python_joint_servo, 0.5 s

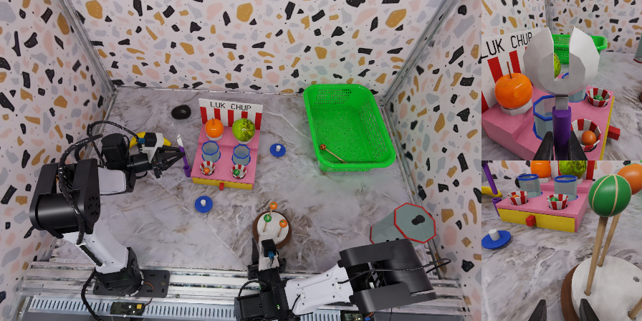R joints 101 97 32 -13 75 80, 113 -44 64, 94 24 -25, 23 -97 -3, 27. L joints 10 102 35 45 77 23, 353 203 135, 38 -92 -7, -92 -38 -1, 12. Camera -102 14 843, 53 0 -85, 4 -100 2
right.servo_j([1.770, 1.695, 0.554, -0.230, 1.311, 1.402])
right.gripper.move(0.027)
left.servo_j([0.173, 1.782, 0.606, 0.787, 1.349, 0.401])
left.gripper.move(0.012)

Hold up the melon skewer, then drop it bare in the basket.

right.servo_j([1.780, 1.599, 0.448, -0.195, 1.348, 1.355])
right.gripper.move(0.026)
left.gripper.move(0.005)
